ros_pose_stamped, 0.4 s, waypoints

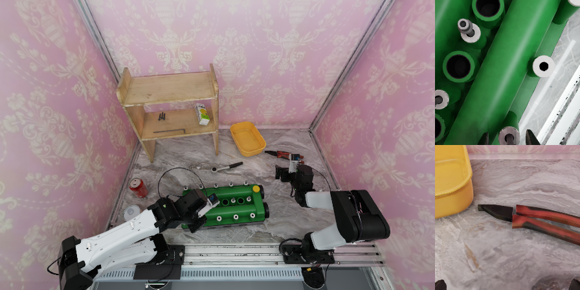R 380 -289 89, 90 3 -44, 2 -100 -2, 95. L 116 129 126, 23 -37 -90, -84 -54 0, 30. Camera -122 66 885, 63 0 -77, 0 -100 0
right_pose: {position: {x: 0.3798, y: -0.2892, z: 0.0888}, orientation: {x: -0.849, y: -0.005, z: -0.529, w: 0.015}}
right_gripper: {position: 0.0948}
left_pose: {position: {x: 0.1162, y: 0.1291, z: 0.1256}, orientation: {x: 0.856, y: -0.466, z: 0.195, w: 0.108}}
left_gripper: {position: 0.0297}

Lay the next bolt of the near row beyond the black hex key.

right_pose: {position: {x: 0.3799, y: -0.2892, z: 0.0889}, orientation: {x: -0.848, y: -0.005, z: -0.529, w: 0.015}}
left_pose: {position: {x: 0.1124, y: 0.1354, z: 0.1180}, orientation: {x: 0.860, y: -0.463, z: 0.191, w: 0.103}}
left_gripper: {position: 0.0300}
